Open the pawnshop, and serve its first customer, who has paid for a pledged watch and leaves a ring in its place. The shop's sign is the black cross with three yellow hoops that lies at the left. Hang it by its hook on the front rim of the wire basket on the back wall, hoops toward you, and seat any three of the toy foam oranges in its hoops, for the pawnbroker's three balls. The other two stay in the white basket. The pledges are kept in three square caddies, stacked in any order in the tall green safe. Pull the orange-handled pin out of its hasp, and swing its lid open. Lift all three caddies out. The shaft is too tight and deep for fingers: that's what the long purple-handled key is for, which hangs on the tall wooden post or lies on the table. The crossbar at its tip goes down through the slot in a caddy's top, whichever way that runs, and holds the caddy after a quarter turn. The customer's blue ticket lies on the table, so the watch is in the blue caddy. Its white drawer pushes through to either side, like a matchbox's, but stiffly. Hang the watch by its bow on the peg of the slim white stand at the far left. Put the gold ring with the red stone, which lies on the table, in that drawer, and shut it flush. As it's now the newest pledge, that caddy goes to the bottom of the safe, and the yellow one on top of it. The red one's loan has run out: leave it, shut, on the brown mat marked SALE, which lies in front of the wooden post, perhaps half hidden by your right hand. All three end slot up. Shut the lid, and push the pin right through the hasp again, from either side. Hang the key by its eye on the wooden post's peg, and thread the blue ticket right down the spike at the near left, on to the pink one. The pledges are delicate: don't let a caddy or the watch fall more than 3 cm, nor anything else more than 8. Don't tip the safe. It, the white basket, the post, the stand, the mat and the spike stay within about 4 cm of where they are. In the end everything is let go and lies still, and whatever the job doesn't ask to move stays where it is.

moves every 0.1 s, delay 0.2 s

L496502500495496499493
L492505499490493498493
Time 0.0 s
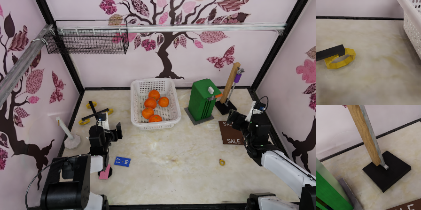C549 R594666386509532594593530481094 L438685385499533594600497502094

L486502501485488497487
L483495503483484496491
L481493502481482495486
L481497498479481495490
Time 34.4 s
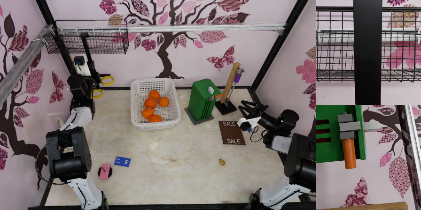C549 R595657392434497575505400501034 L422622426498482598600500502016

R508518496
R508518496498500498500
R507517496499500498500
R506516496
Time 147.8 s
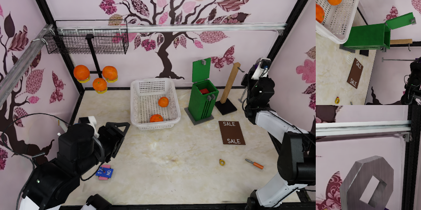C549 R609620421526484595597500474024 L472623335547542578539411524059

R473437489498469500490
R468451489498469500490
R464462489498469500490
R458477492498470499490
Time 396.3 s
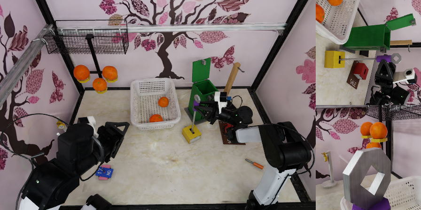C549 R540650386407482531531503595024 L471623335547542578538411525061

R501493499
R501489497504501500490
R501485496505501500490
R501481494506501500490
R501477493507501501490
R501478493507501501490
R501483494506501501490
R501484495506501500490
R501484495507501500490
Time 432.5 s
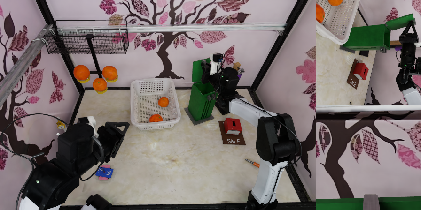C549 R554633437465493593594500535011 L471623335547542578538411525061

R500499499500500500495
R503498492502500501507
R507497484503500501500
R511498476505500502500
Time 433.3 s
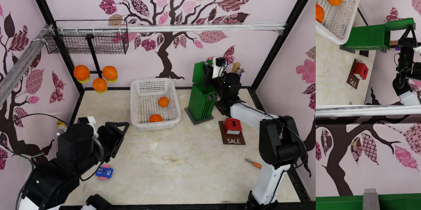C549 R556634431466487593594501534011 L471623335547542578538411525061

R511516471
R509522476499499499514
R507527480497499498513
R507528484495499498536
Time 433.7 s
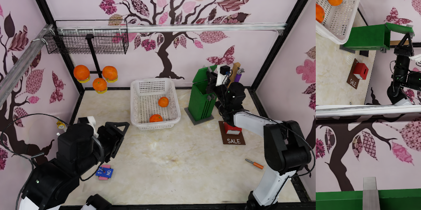C549 R559638423466485593594501535016 L471623335547542578538411525061

R507522485496500498528
R507511488498500498515
R508507487498500498511
R509504486498500498510
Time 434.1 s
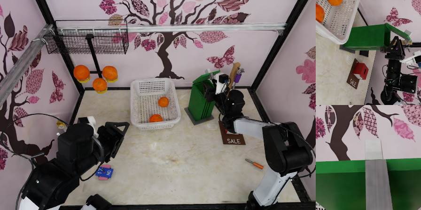C549 R559649420465493593594501535051 L471623335547542578538411525061

R510506484497500499505
R508505487497500499500
R508504489
R507504489498500499500
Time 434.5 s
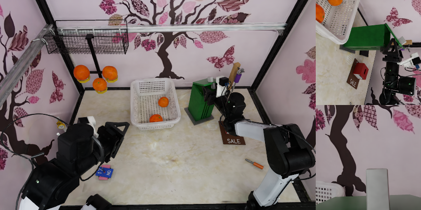C549 R561651418465496594594501535061 L471623335547542578538411525061

R508504488497500499500
R508504487
R508502487498500499500
R508501488
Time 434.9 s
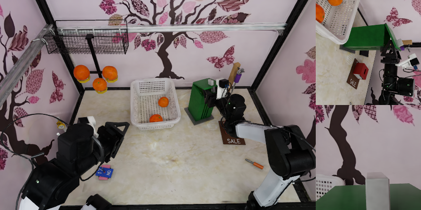C549 R561653416465499594594501535061 L471623335547542578538411525061

R507499491
R506498492
R506497493
R506498493
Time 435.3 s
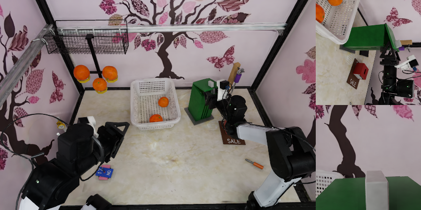C549 R562654415465500594594501535061 L471623335547542578538411525061

R506497493
R506497493
R505497495
R502497497
hold
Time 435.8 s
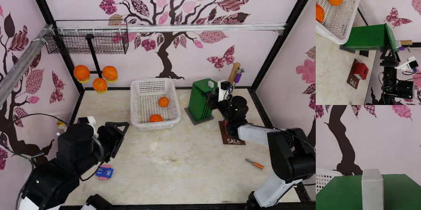C549 R563653413465500594594501535061 L471623335547542578538411525061

hold
hold
R501503496
R503506491
R504510489
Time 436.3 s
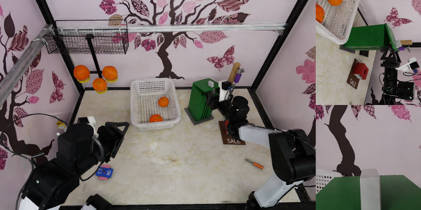C549 R563653413465500594594501535061 L471623335547542578538411525061

R504510490
R503510495503500500500
R502509498504500501500
R501507500504500501500
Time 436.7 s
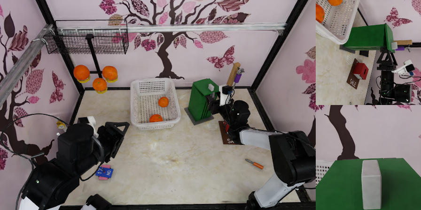C549 R564659409465503594594501535061 L471623335547542578538411525061

R500510502
R500512503
R500514503
R500515503
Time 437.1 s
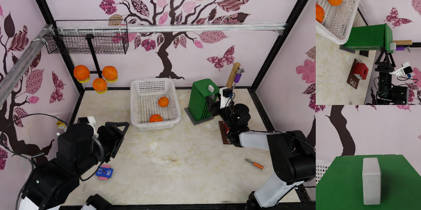C549 R565660408465500594594500535061 L471623335547542578538411525061

R500516503
R500515503499500500500
R500512503
R500510503
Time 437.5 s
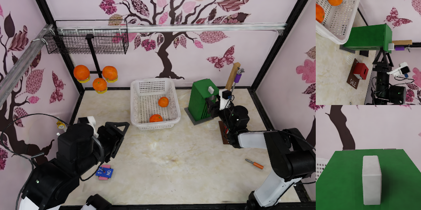C549 R565662408465499594594500535061 L471623335547542578538411525061

R500510503
R500510503
R500510503
R500510503
R500510502
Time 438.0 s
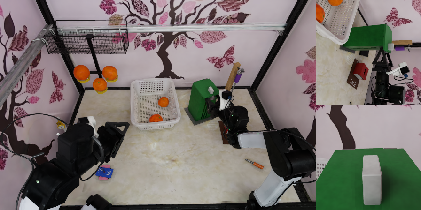C549 R565662408465499594594500535061 L471623335547542578538411525061

R500507501
R500503501
hold
hold
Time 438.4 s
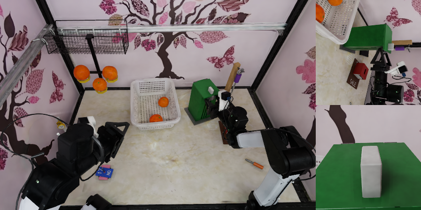C549 R565664409465500594594500535061 L471623335547542578538411525061

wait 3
R505501488
R509500475
R516501464499500498500
R520491460501500497500
R519486465502500496500
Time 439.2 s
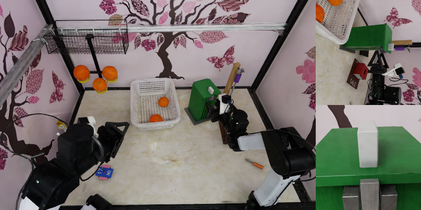C549 R567670403466505594594501534061 L471623335547542578538411525061

R523497476496502491495
R527509487490504485495
R533518496486505481494
R535522500483506479494
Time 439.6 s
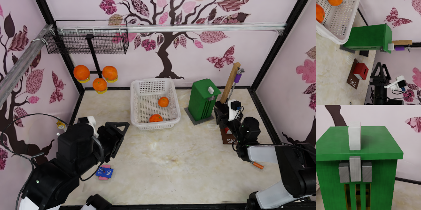C549 R576666395470506595595495530056 L471623335547542578538411525061

R535520501483504479494
R534516500483503479494
R535515496483502479494
R534516492482501480494
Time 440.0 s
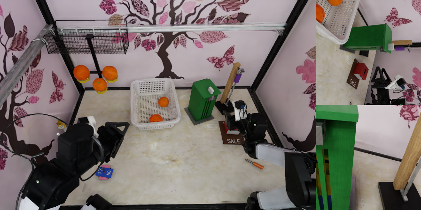C549 R589672395481526595595481524048 L471623335547542578538411525061

R535517487481500480494
R535517483480499481500
R534516478479498482500
R533515475478497483500
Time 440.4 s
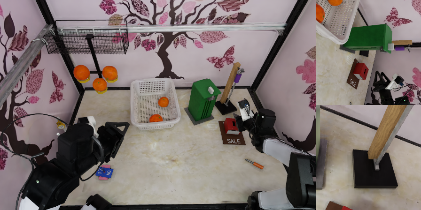C549 R602678394492546589591467525040 L471623335547542578538411525061

R532514470478495484500
R530513467477494485500
R519509473483494489500
R515508470482493491500
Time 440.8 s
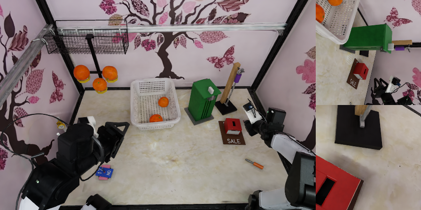C549 R614684387500564577585460534040 L471623335547542578538411525061

R516509465481492492500
R515504470484494494500
R514505466483493495500
R511507462481491496500
